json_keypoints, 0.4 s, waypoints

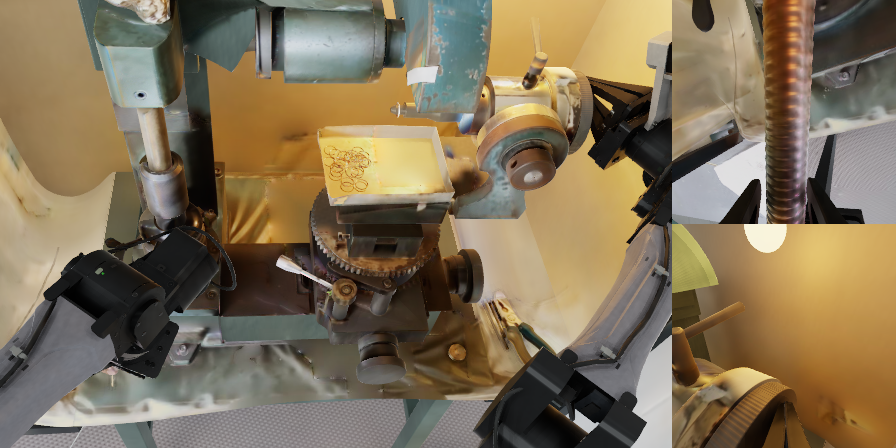R 390 -391 487, 87 50 1, 50 -87 2, 0. L 224 154 207, 34 28 -90, -27 -89 -38, 35. Camera -122 -8 907, 59 -14 -79, -9 -99 11
{"right": {"points": [286.1, -451.5, 485.6, 385.0, -382.7, 486.7, 395.0, -400.0, 487.2]}, "left": {"points": [182.7, 120.4, 314.7, 216.8, 129.1, 196.6, 231.5, 178.2, 217.5]}}

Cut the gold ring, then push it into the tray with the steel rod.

{"right": {"points": [247.4, -460.0, 464.8, 351.7, -400.0, 466.6, 360.2, -418.1, 466.6]}, "left": {"points": [182.8, 120.4, 314.7, 216.9, 129.1, 196.7, 231.6, 178.1, 217.4]}}
